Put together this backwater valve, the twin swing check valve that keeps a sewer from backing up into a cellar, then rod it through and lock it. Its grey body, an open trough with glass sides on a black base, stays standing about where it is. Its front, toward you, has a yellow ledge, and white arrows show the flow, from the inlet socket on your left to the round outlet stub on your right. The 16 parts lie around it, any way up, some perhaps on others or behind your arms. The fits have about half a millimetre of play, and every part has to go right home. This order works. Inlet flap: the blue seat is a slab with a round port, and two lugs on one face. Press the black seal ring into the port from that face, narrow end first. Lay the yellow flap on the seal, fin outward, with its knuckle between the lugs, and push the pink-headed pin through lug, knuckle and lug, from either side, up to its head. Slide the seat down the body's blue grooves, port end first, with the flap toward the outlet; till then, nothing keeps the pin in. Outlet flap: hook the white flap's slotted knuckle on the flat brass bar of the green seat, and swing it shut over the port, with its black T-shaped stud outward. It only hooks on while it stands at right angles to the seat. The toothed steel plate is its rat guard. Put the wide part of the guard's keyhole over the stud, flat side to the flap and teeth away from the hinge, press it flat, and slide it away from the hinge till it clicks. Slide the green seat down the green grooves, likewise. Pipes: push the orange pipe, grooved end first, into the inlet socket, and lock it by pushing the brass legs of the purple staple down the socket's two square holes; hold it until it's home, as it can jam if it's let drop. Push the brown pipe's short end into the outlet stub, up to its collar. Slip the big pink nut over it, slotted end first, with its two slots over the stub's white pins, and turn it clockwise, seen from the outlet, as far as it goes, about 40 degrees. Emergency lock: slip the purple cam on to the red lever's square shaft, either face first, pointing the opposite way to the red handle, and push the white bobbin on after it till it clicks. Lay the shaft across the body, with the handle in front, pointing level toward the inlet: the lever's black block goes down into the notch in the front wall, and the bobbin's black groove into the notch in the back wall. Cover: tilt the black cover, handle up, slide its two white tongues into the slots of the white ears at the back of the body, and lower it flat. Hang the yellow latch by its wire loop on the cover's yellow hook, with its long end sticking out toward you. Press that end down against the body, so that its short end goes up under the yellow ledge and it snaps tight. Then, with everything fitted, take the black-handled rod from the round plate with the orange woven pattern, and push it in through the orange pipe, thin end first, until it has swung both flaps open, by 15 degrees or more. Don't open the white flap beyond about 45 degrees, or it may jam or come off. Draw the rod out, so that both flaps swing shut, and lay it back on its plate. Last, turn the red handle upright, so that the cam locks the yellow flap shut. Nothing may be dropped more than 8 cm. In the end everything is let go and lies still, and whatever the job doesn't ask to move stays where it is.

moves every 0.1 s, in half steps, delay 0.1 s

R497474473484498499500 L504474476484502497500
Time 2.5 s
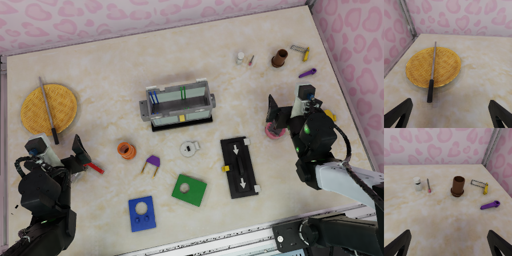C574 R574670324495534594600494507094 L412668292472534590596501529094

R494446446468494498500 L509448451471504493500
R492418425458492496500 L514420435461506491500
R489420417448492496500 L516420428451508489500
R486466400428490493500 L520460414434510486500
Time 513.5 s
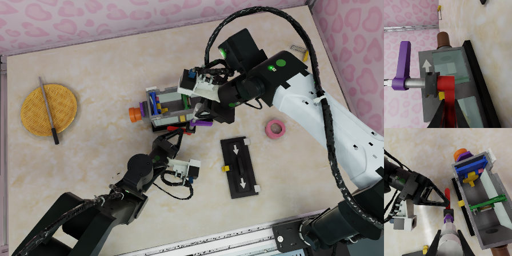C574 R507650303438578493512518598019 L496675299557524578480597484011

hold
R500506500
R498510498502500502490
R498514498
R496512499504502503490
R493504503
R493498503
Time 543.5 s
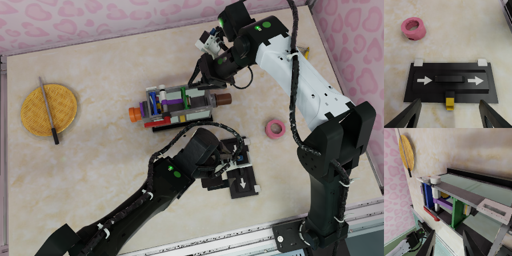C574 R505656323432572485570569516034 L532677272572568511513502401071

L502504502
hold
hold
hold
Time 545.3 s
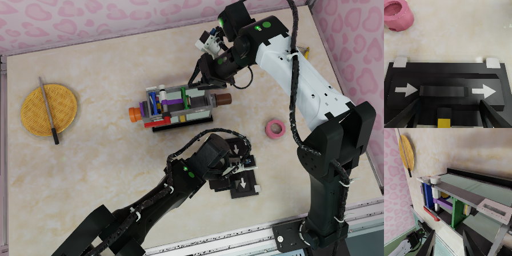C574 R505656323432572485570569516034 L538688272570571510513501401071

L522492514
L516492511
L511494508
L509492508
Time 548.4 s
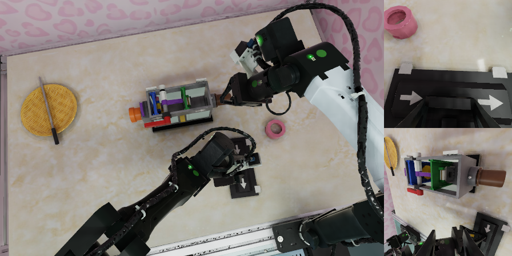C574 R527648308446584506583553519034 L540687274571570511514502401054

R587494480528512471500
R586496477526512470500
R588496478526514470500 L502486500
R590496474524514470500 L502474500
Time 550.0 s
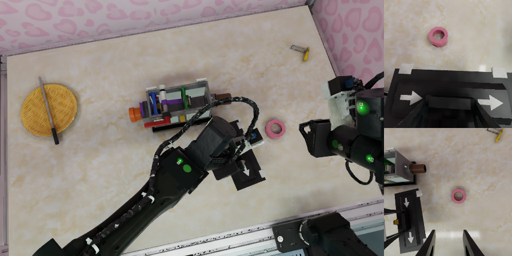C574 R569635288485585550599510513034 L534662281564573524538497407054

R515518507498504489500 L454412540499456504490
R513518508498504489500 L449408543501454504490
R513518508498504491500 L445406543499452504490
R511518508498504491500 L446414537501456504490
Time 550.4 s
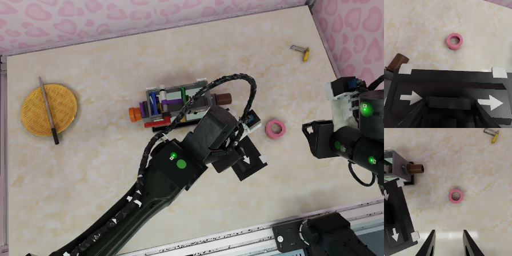C574 R570635288486585551599508512034 L531651286558575533553496415054

R509514508499504494500 L439414544501450504490
R506508509 L432418546499446506490
R502502509 L442436536499456506490
R499498508 L439454542499452506490
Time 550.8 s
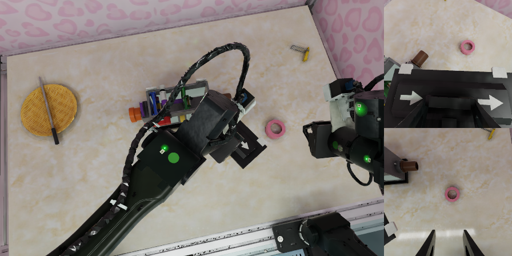C574 R572637288490586549599505511034 L525639292550576542568495427054

R497498506 L435484541496448509490
R497498504 L430500546494442511490
L431508554494438511490
L433522557494436511490
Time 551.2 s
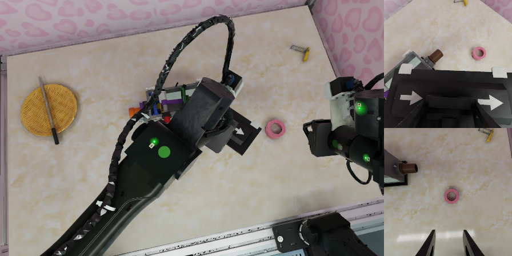C574 R572637289491586551599505510034 L519634297540578548581494442054

L431530556494434511490
L429540554496434511490
L427544556498434512490
L426546557498434512490
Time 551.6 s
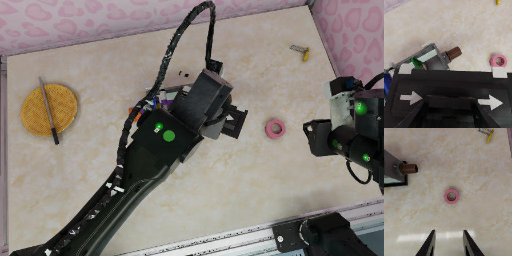C574 R572637289491586551599505510034 L513640304524582552593495465054

L428542558500436512490
L441526544502450511490
L442522536504454511490
L445518531504458511490
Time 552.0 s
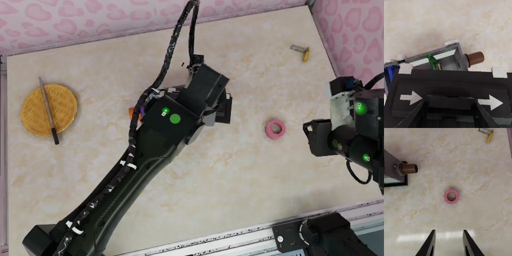C574 R572637289491586551599505510034 L506647310510585552599497487054

L447518533504460511490
L449518531504464511490
L450518527502466513490
L453514522504470513490
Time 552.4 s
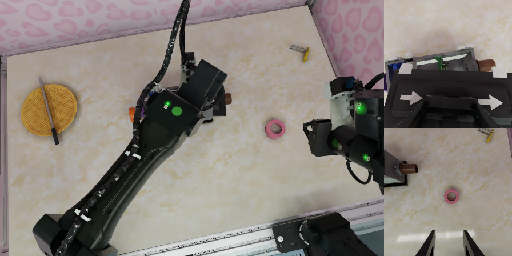C574 R572637289491586551599505510034 L503651314502585552600497501054

L458510521504472511490
L456510516504474513490
L456510518504474513490
L456510518504476513490
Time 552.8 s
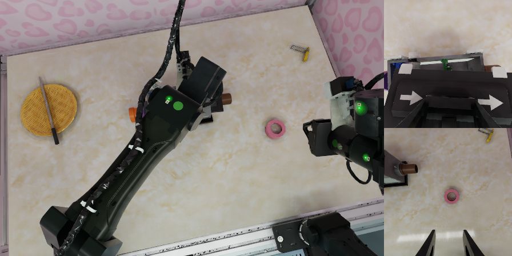C574 R572637289491586551599505510034 L501653316498586551600497508054

L459508515504478513490
L463504511504482513490
L466500510506486513490
L468500508506488513490
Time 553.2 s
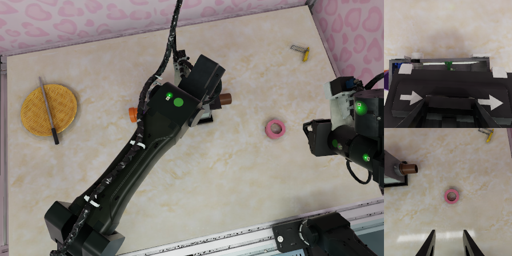C574 R572637289491586551599505510034 L500654317496586550599497513054

L468500508506488513490
L468500508506488513490
L470500507504490513490
L477502506502492511490
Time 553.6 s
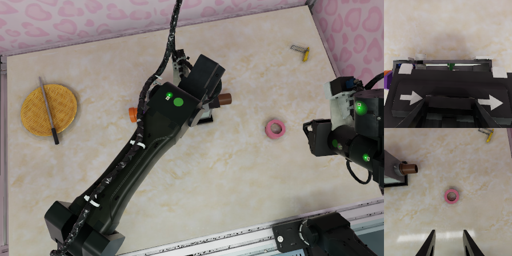C574 R572637289491586551599505510034 L498653318493586551599499515054

L483502503501494506490
L492502501
hold
hold
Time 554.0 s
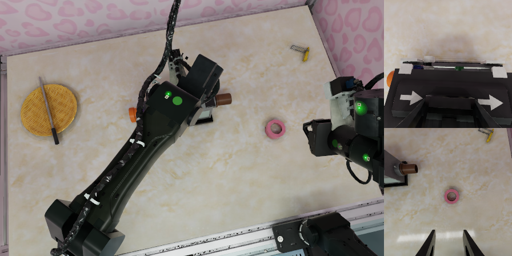C574 R572637289491586551599505510034 L495654318488585551598503519054

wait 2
L502502500
L502508500
L500512502
L500516502
L499518504
L499520504498502500490
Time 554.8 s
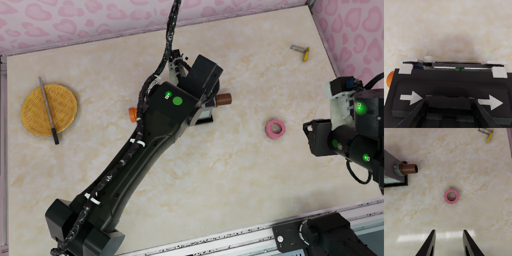C574 R572637289491586551599505510034 L495655318487585551598503519054

L501514504
L502514502
L502514502
L504514501
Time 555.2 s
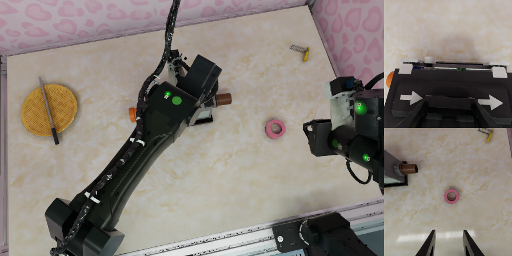C574 R572637289491586551599505510034 L495655319487585551598503519054

L504514501
L502514500
L502512500
L502510500
L504506501
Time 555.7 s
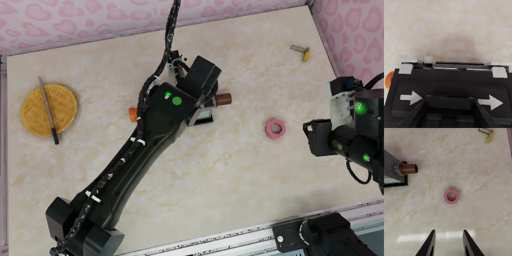C574 R572637289491586551599505510034 L495656319487585551598503519054

L504504499
L505504497
L503502496
hold
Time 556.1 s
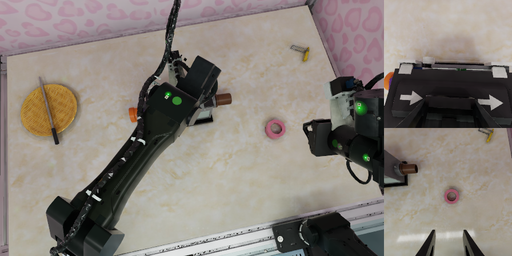C574 R572637289491586551599505510034 L495657319488585551598503519054

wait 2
L502502502
L501504506
L500504510502498500490
L500502512
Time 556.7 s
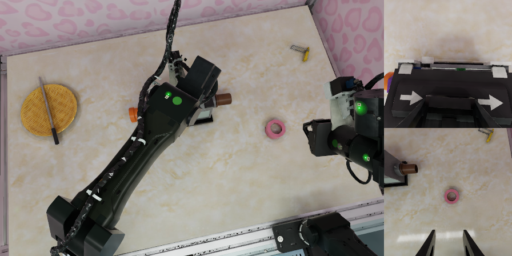C574 R572637289491586551599505510034 L495657319488585551598503518054

L500502512
L499504514
L497504514
L497504514
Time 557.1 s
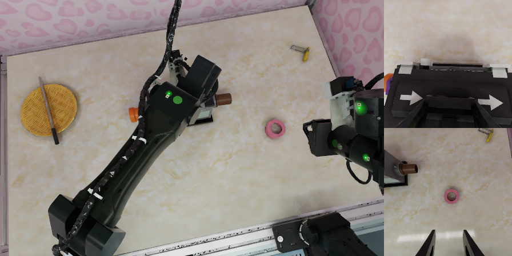C574 R572637289491586551599505510034 L495657320488585552598502519054

L498504512
L501502508
L501500504
hold
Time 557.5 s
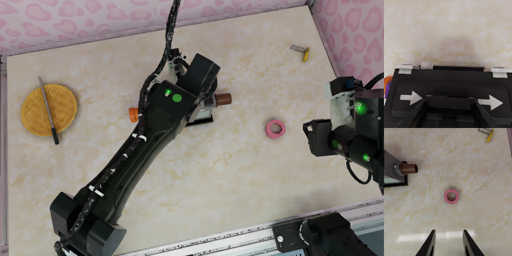C574 R572637289491586551599505510034 L495658321488584552598503519054

hold
hold
hold
hold
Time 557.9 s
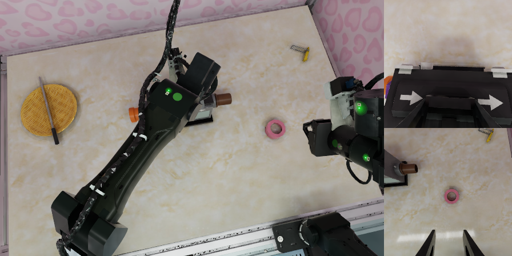C574 R572637289491586551599505510034 L495658321487585552598503519054

hold
L502504500504500501490
L505504497508500501490
L505508497514500503490
L503508496520500504490
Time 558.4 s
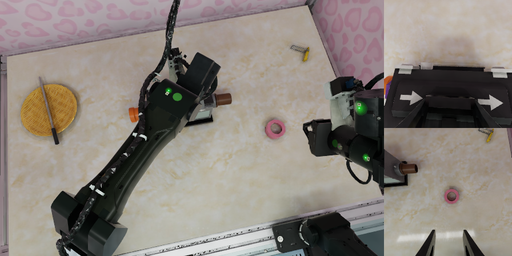C574 R572637289491586551599505510034 L495658321488584552598503519054

L498508498522498504490
L500508498522500504490
L500508498522500504490
L500508498520500504490
